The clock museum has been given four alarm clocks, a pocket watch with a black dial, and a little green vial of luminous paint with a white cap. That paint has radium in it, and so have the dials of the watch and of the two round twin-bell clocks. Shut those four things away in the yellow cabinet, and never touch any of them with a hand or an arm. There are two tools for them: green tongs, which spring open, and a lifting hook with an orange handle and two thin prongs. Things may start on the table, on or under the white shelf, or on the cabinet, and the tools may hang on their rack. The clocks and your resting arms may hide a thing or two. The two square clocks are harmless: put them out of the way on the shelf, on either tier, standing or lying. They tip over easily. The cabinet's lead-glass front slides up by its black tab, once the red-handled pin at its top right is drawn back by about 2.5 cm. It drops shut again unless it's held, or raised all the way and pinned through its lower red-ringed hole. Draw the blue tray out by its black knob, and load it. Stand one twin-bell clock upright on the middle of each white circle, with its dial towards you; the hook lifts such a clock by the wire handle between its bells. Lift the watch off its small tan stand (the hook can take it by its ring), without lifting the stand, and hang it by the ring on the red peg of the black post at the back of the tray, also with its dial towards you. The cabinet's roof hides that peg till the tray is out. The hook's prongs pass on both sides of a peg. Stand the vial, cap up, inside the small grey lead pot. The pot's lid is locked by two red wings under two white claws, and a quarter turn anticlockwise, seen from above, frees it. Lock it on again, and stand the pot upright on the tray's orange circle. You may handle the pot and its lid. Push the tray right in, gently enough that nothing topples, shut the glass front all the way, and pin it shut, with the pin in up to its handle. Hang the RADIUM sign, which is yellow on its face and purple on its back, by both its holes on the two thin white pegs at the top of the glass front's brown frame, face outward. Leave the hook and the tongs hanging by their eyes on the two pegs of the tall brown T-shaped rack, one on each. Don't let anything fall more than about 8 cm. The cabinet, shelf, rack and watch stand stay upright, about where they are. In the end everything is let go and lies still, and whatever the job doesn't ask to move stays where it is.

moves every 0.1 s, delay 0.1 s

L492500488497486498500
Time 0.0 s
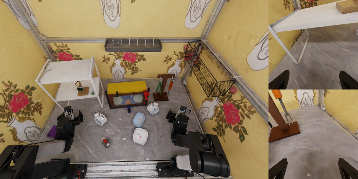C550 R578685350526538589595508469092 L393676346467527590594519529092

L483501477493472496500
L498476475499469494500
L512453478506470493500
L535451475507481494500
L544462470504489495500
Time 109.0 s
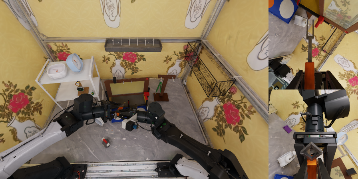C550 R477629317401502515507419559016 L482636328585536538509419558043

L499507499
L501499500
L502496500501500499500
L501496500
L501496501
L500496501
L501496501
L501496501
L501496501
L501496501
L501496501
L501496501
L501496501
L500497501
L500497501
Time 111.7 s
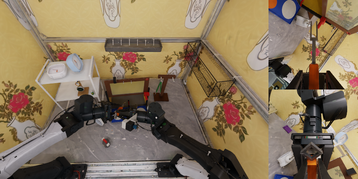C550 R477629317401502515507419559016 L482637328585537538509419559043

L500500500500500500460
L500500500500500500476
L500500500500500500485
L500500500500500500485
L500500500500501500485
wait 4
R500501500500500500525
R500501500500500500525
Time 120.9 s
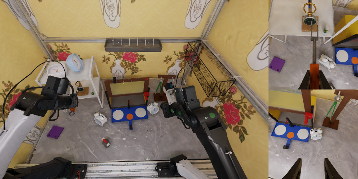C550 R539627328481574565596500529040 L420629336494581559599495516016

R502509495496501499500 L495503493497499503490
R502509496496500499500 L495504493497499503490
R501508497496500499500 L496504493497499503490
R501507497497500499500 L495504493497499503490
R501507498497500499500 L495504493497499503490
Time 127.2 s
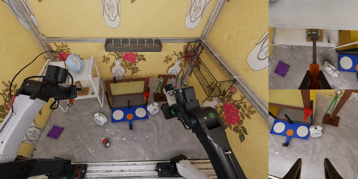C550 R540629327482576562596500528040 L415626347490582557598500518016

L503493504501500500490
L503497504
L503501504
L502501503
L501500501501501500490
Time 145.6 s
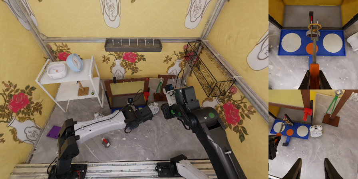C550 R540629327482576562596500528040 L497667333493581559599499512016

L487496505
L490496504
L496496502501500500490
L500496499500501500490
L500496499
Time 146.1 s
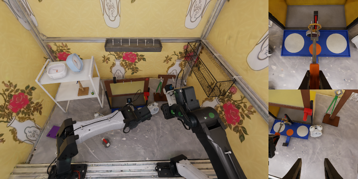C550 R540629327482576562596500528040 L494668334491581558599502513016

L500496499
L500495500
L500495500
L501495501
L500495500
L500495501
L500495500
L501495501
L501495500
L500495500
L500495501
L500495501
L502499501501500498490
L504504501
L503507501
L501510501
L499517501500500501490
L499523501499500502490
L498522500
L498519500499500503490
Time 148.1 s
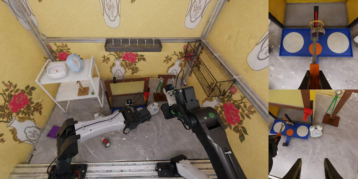C550 R540629327482576562596500528040 L494672334491581558599502512016

L499516500
L499513500
L500505501500500501490
L500498501501500499490
L500498501
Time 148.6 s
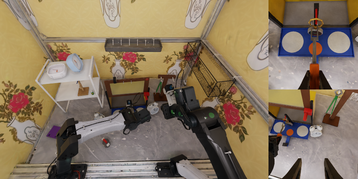C550 R540629327482576562596500528040 L494673334491581558599502512016

hold
hold
hold
hold
hold
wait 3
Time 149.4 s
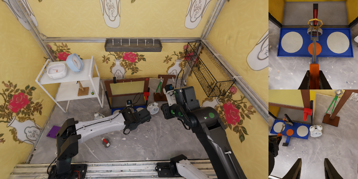C550 R540629327482576562596500528040 L494673334492581558599501512016

L499498500
L499497500
L499498500
hold
hold
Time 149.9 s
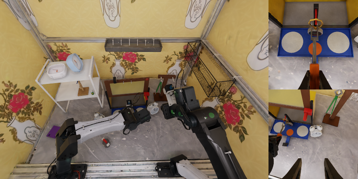C550 R540629327482576562596500528040 L494673334492581559599501512016

hold
hold
L496499493500498501490
L492498486499497502490
L492497478499497503490
L493496471499498503490
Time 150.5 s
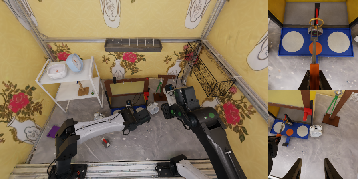C550 R540629327482576562596500528040 L494672332492580559599501513016

L488494460495500502490
L482493452492502500490
L456482456489506503490
L435473463486510505490
L423467467485512506490
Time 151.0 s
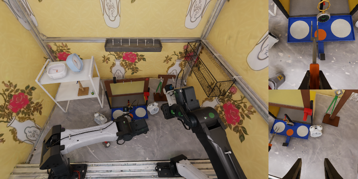C550 R540629327482576562596500528040 L487667317494583556600502507016

L420466468485513506490
L424471466484514506490
L427476462482515507490
L438472467485521504490
L449466470488526499490
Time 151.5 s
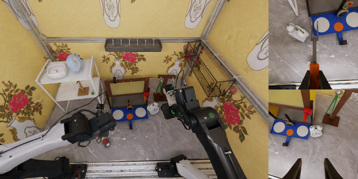C550 R540629327482576562596500528040 L456648308501588547600502494016

L462482485498532493490
L473499498507535488490
L478535504511537490490
L486557506513538494490
L492562509512533496490
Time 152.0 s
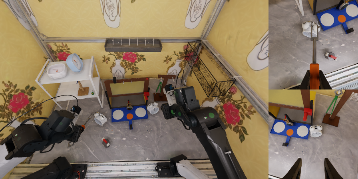C550 R540629327482576562596500528040 L431649303520585548595495470016

L493555513512526495490
L500533515511520494490
L505517515510516494490
L514500514509515493490
L517493513508512493490
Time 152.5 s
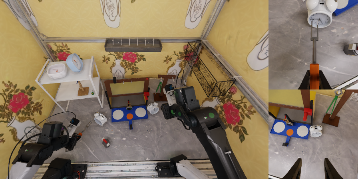C550 R540629327482576562596500528040 L420672303524584549591499458016

L516490510505509494490
L514490507503507494490
L513491506502505494490
L513491506502505494490
L513491506502505494490
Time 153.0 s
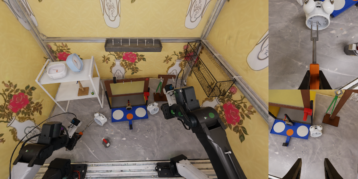C550 R540629327482576562596500528040 L421672304526582551589501454016

L512491506502505494490
L512491506502504494490
L512491506502504494490
L513491506502504493490
L512491506502504493490
L512491506501504493490
L513491506501504494490
L513491506501504493490
L513491506501504493490
L512491506501504493490
L513491506501504493490
L517487519504502492490
L521482531506500491490
L525484535506501492490
L525485535505501492490
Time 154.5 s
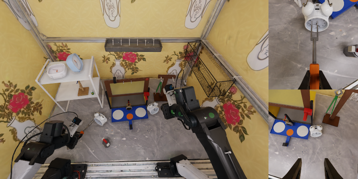C550 R540629327482576562596500528040 L422672306526582551588501453016

L523486530504501492490
L522486525503501493490
L519485520504502493490
L516483516505502493490
L512486511504502493490
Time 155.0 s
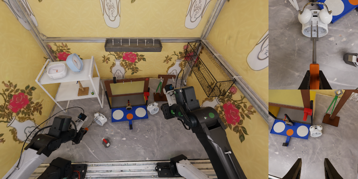C550 R540629327482576562596500528040 L426674312526583549588500452016

L511488506503502493490
L511488506503503493490
L511489506503503494490
L512492506502503494490
L512492506501503494490
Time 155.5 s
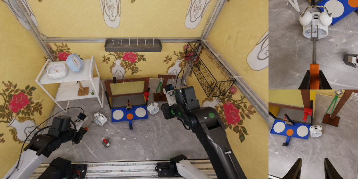C550 R540629327482576562596500528040 L426673312526582550588501453016

L511493506501503494490
L511493506501502494490
L512493506501503494490
L512493506501503494490
L511493506501503494490
L511493506501503494490
L512493506501503494490
L512493506501503494490
L512493506501503494490
L515488509501503492490
L519484512501503491490
L518484512502503491490
L518482512503503491490
L514487508503503493490
L510491504502503494490
L510490504502503494490
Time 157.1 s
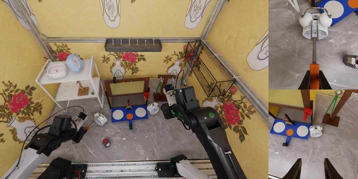C550 R540629327482576562596500528040 L427672312527582550588500453016

L510491505502503495490
L511493505501503495490
L511494505501503495490
L511494505500503495490
L511493505500503494490
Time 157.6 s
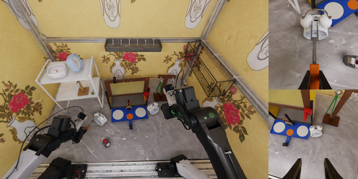C550 R540629327482576562596500528040 L427672312526582551588501453016

L511493505500503494490
L512493505500504494490
L512493505501504494490
L512493505501504494490
L512493505501504494490
L512493505501504494490
L512493505501504494490
L512493505501503494490
L510492506501503495490
L507493505502502497490
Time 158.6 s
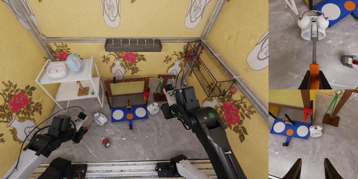C550 R540629327482576562596500528040 L428671312530581551587499451016

L505493505502501497490
L504492504502501498490
L504493504
L504493504
L504493504
L504493504
L504493504
L504493504
L503493504
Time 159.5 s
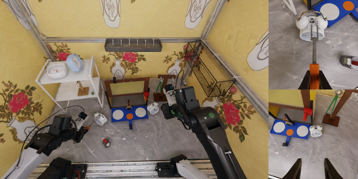C550 R540629327482576562596500528040 L429671313531581550587497451016

L502495503
L502498501
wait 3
L495498501501498502490
L490496502501497504490
L490496502501497504490
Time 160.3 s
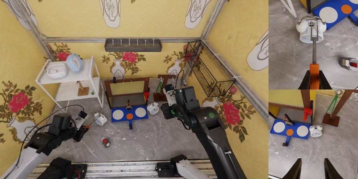C550 R540629327482576562596500528040 L429670314532580551587497450016

L491497501501498504490
L495504498499499502490
L498508496497500501490
L498508496
L498508496
L498508496
L498508496
L498508496
L498508496
L498508496
L498508496
L498507496
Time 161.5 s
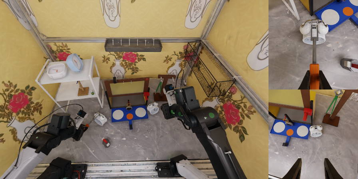C550 R540629327482576562596500528040 L428668315530580552587499451016

L499506496
L499505497
L500505497
L500505497
L499505497
L499505497
L499504497
L500504497
L500504497
L499505497
L499504497
L498506496
L496508495497500501490
L496508495
L498506495
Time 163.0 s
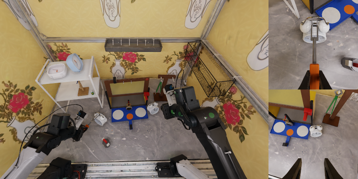C550 R540629327482576562596500528040 L428670314530580552587499452016

L500503497499501501490
L502502498
L502501498
L501501498
hold
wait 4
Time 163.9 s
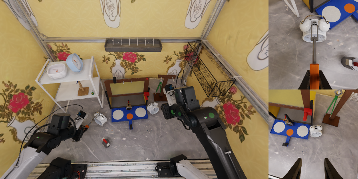C550 R540629327482576562596500528040 L428670314530581551587499451016

hold
hold
hold
hold
hold
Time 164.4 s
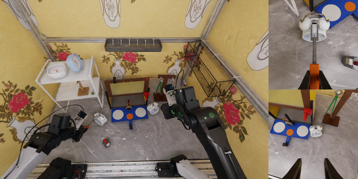C550 R540629327482576562596500528040 L427670314529582550587499451016

hold
L502496509502499499490
L505493516504498499490
L507493519504498499490
L508491519504499499490
L507491517504499499490
L506491514504499499490
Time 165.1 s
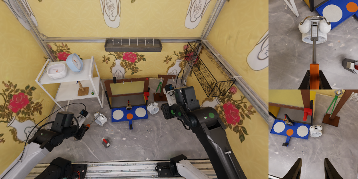C550 R540629327482576562596500528040 L429671316528583549588499452016

L504491511504500498490
L502491509504500499490
L501494504503500499490
L501496500502501499490
L500496500
L500496500
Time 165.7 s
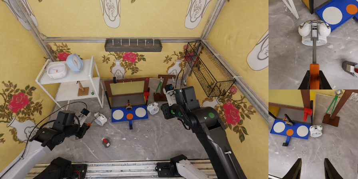C550 R540629327482576562596500528040 L430671318528582550588499452016

L500497500
L501498500
hold
L501498500
L500498501
L500498500
hold
L501498500
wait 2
L500493498501502499490
L500486495500502498490
L500484493500503498490
L499483493
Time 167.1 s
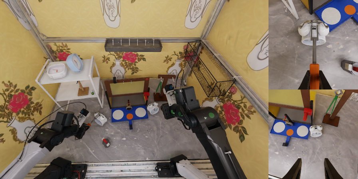C550 R540629327482576562596500528040 L430669317529582550587499451016

L499482494501502499490
L500476496503502498490
L502464503508502497490
L503454509514501495490
L508455520512482497490
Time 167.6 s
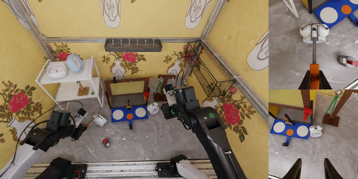C550 R540629327482576562596500528040 L429663314529582549587498451016

L511460528507463499490
L529464529505458498490
L537465530506456496490
L544473522508459496490
L546478515510461496490
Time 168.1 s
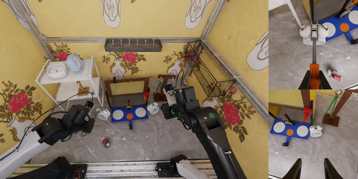C550 R540629327482576562596500528040 L444653319514583555596501473016

L546487509511465497490
L544498504510469500490
L541503504509475502490
L540502505509480503490
L528499518511483500490
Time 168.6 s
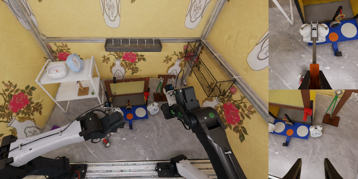C550 R540629327482576562596500528040 L470655317499582557600501500016

L517496529513485498490
L498502529510490501490
L489506527507494505490
L485506523506496507490
L484507519505497508490
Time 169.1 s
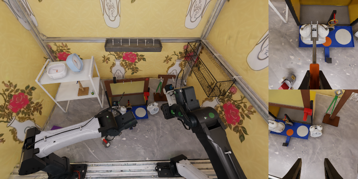C550 R540629327482576562596500528040 L478658322497581558599496511016

L485507514505498509490
L487504511505499508490
L488500508505499508490
L487497507505499507490
L487497507505498507490
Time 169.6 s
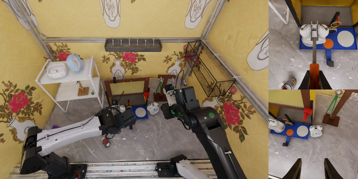C550 R540629327482576562596500528040 L477659324495581558599497512016

L487497507505498507490
L487497507505498507490
L487497507505498507490
L487497507505498507490
L487497507505498507490
L489497506505498506490
L491498505504499505490
L494498504504499504490
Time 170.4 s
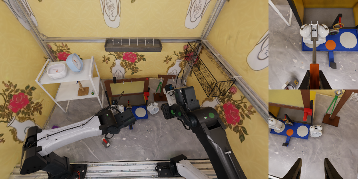C550 R540629327482576562596500528040 L476659325493580560599500512016

L494499504503499503490
L494499503503499503490
L495499503503499503490
L495499503503499503490
L495499503503499503490
L495499503503499503490
L495499503503499503490
L495499503503499503490
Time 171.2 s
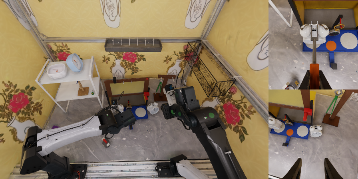C550 R540629327482576562596500528040 L475659325491579560599501513016

L497499502
L498500501
hold
hold
hold
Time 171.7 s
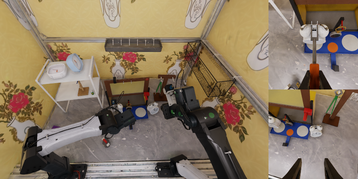C550 R540629327482576562596500528040 L474658326490578562599503513016

L503503496498501496490
L506505493496502493490
L506507493497502493490
L507505494497502492490
L507504493497502493490
L506505492496502493490
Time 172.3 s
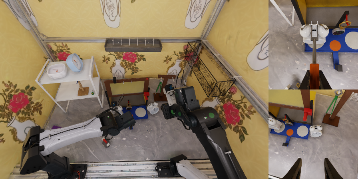C550 R540629327482576562596500528040 L473663325489579561599504513016

L506509495494503496490
L506514498493503498490
L507511500493502497490
L506513501493502497490
L505516498492502498490
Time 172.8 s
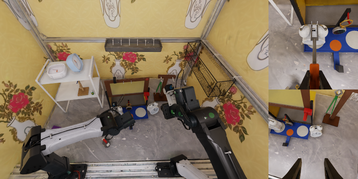C550 R540629327482576562596500528040 L473665326490579560599503512016

L504518496492502499490
L504512489494502498490
L504505485496501496490
L502503482496501497490
L500502481495501498490
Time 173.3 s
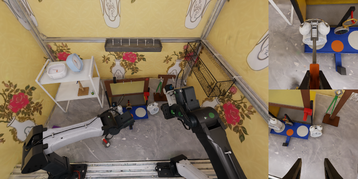C550 R540629327482576562596500528040 L473667326489579560599504513016

L499500485495501498490
L499499489496500497490
L502500493496500497490
L505500496496501496490
L505500496496501496490
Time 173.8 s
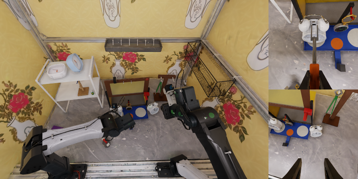C550 R540629327482576562596500528040 L473667325489580560599504512016

L505500496496501496490
L505500494496501496490
L505501494496501497490
L505501494496501497490
L505501494496501497490
L505500494496501497490
L504501494496501497490
L504500495496501497490
L504500495496501497490
L505500495496501497490
L505500495496501496490
L505500495496501496490
L498498487497499498490
L491497478498497499490
L492495470498498499490
L492495464
L499492467499500498490
L504491473499500497490
